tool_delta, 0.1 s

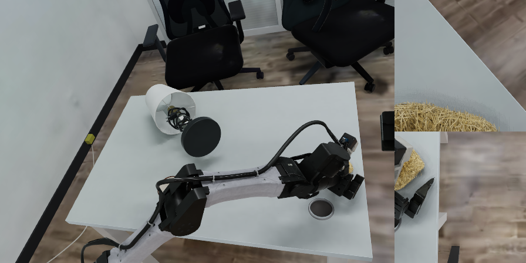R 250 507 363, 9 89 45, 97 2 -23, 92. L 172 783 504, 58 65 49, 63 2 -77, 91. Camera 805, -22 70 68, 96 29 0

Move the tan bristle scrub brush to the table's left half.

R500500500 L499493504499499500501
